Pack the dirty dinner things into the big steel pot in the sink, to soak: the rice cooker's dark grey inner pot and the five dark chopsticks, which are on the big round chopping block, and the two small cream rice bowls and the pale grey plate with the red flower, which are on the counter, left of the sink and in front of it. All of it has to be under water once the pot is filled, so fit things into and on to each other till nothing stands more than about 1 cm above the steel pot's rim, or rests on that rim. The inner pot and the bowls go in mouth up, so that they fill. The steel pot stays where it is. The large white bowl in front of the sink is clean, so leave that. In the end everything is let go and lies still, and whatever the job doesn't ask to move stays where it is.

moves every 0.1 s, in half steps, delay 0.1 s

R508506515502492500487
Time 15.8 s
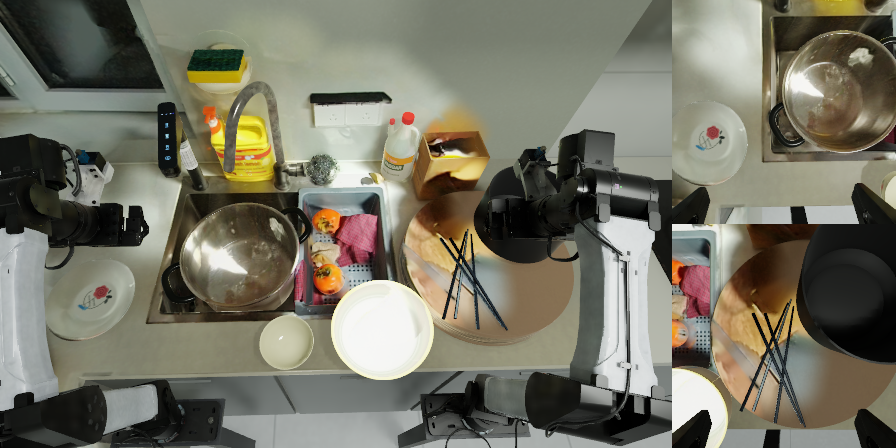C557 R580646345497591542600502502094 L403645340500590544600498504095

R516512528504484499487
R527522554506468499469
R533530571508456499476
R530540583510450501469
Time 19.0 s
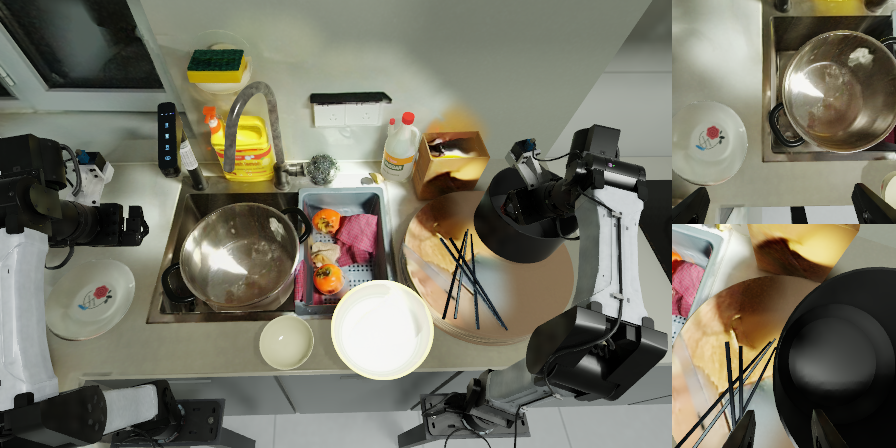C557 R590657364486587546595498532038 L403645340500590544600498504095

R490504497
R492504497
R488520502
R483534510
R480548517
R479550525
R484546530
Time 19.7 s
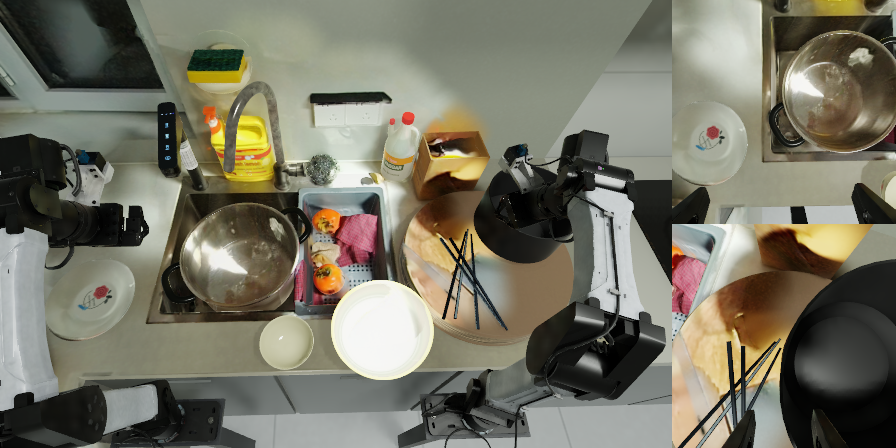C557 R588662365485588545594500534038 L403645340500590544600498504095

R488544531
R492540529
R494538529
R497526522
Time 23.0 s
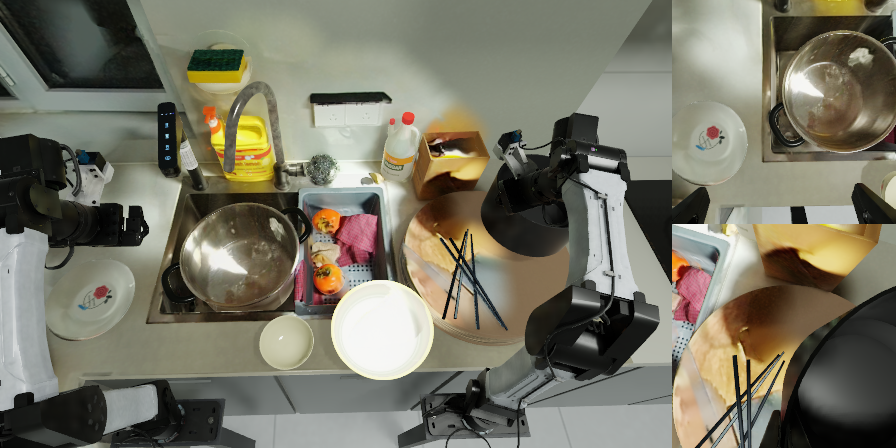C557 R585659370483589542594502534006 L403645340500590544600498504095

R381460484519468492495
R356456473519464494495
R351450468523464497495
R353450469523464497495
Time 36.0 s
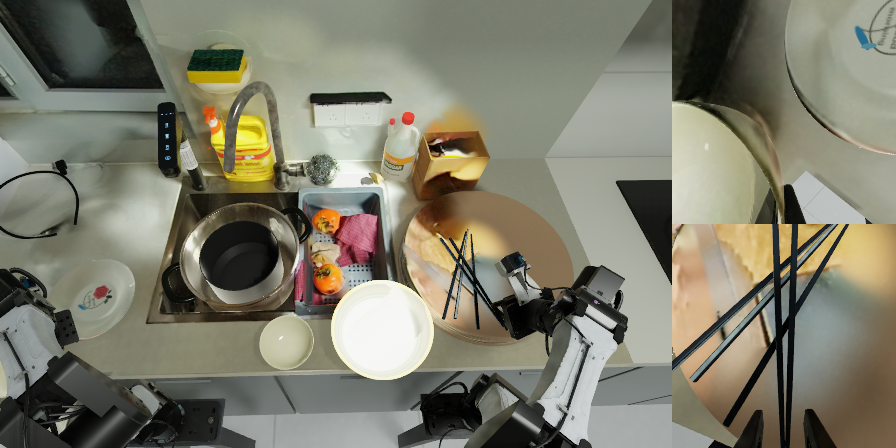C557 R586687324479584550592500539028 L357693301458591502577535554006

L507478493498490502495
L499482494497492504495
L494482497499494504495
L492482499501494506495
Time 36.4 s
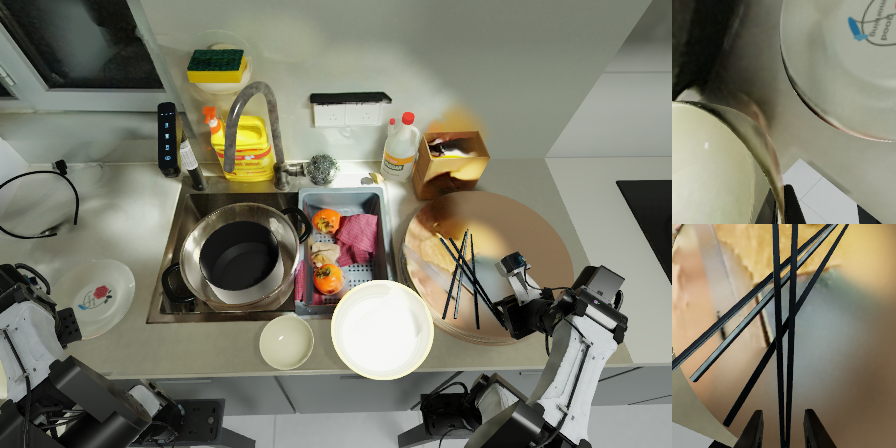C557 R586687324479584550592500539028 L360691301460592499576534555006

L492480501501496506495
L492480503501496506495
L492480503501496506495
L490480503501496506495
L490480503501496506495
L490480503501496506495
L490480503501496506495
L490480503501496506495
L490480503501496506495
L490484503501496506495
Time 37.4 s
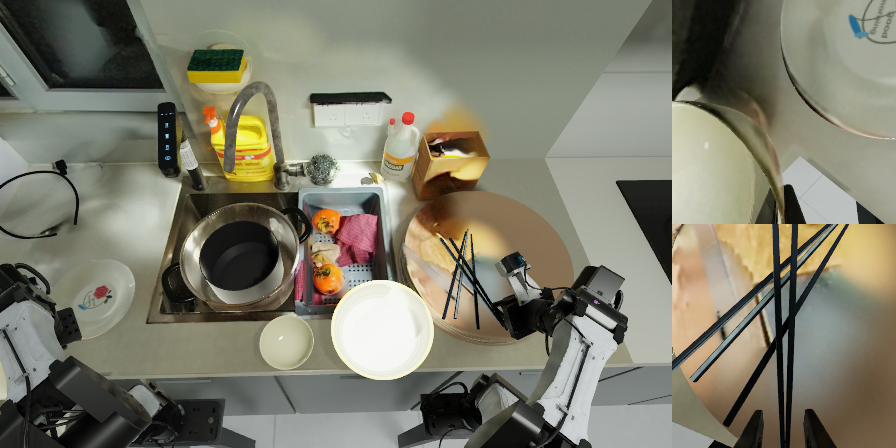C557 R586687324479584550592500539028 L360691300460591499576534555006

L496492501
hold
hold
hold
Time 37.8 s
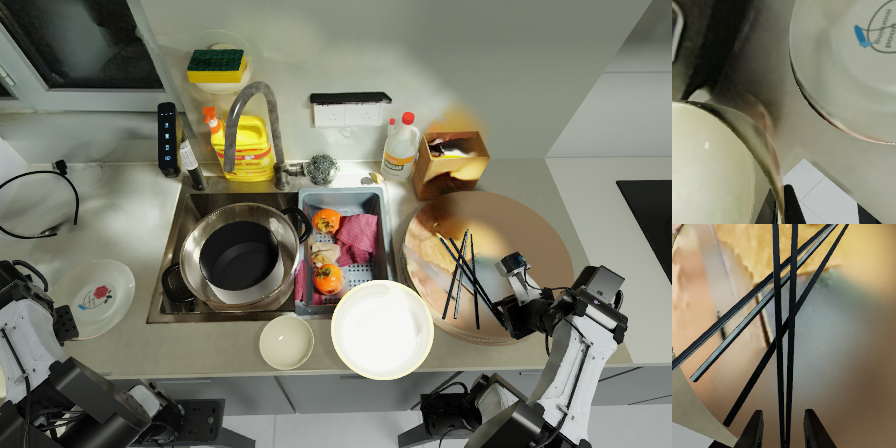C557 R586687324479584550592500539028 L359689301458591499575535556006

hold
L519494513500512498495
L535490525499524496495
L567480545497542492495
L589474560498556488495
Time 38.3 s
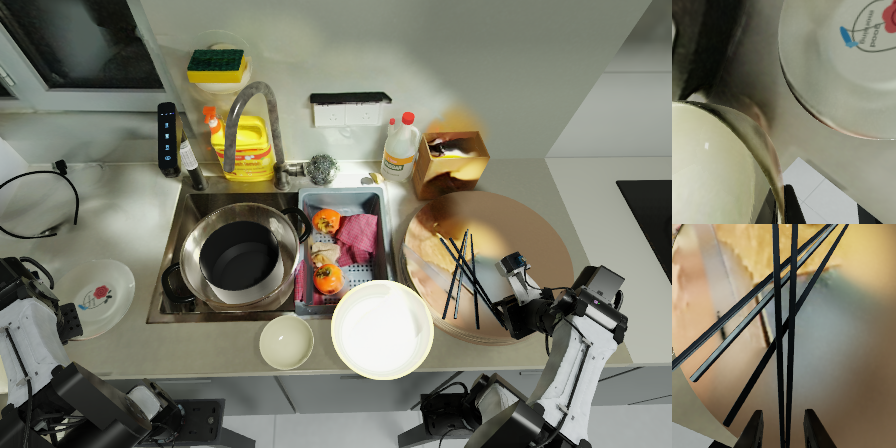C557 R586687324479584550592500539028 L362688303458591501578536552006

L609472573496568483495
L619476574495574479495
L626486573491578477495
L628494571491578475495
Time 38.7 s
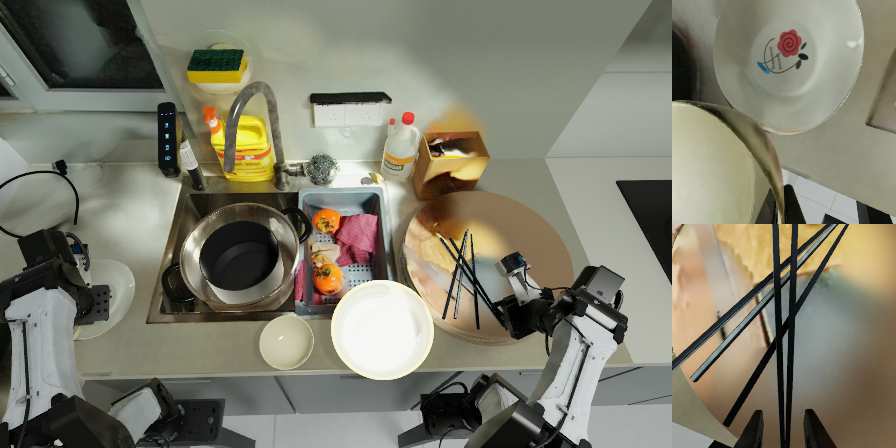C557 R586687324479584550592500539028 L377682316464592514592532521006

L628504571489578474495
L628512571487578474495
L630516573489578476495
L629514575489580476495
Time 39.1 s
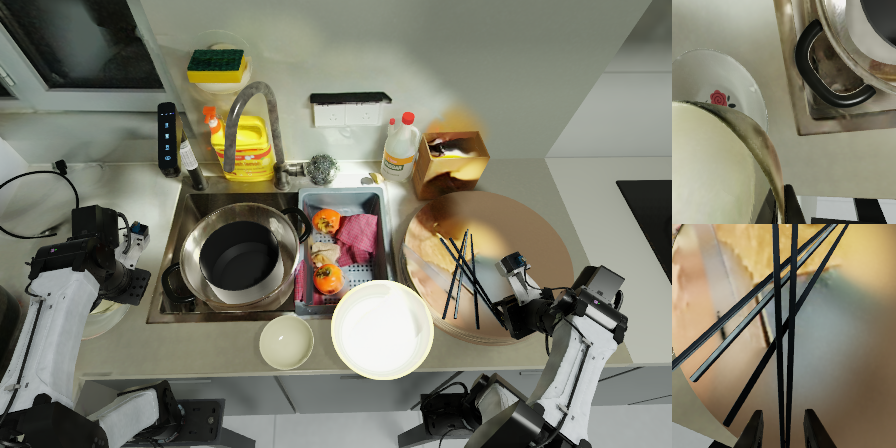C557 R586687324479584550592500539028 L397681329480596522595524481006

L629514577491580477495
L629512581493580475495
L630512584495582475495
L632510584495584473495
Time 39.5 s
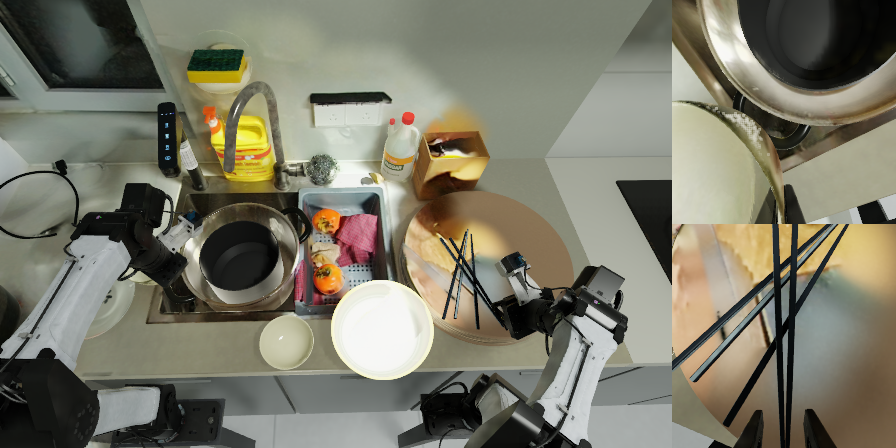C557 R586687324479584550592500539028 L416683342496598520581515444006

L634512584495586473495
L636518582495586473495
L611556561495570475495
L586590537497556479495
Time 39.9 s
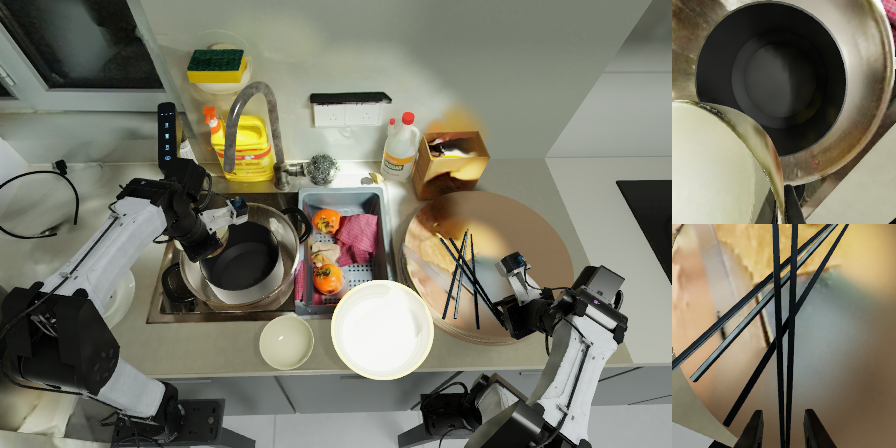C557 R586687324479584550592500539028 L435685356512598516554507416006

L551614511496534483495
L532624500496522485495
L525626497498514488495
L524622503502510488495
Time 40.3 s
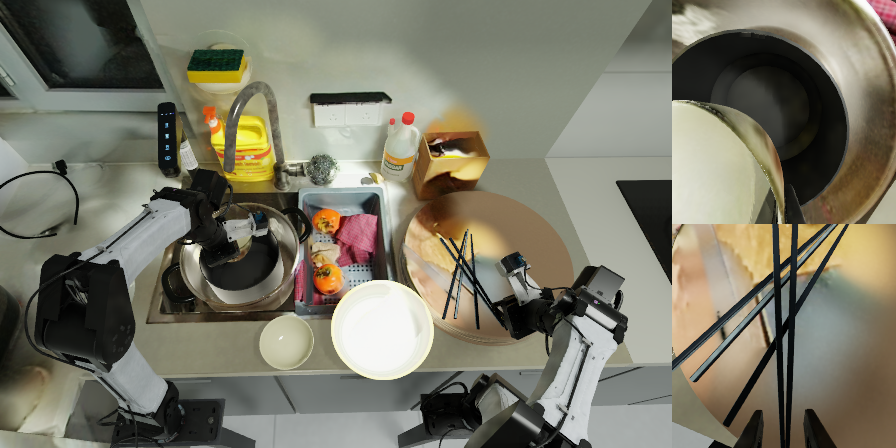C557 R586687324479584550592500539028 L441701358517598511541503409006

L524612505504508486495
L524602505504508486495
L524584505504508486495
L522570503502508488495
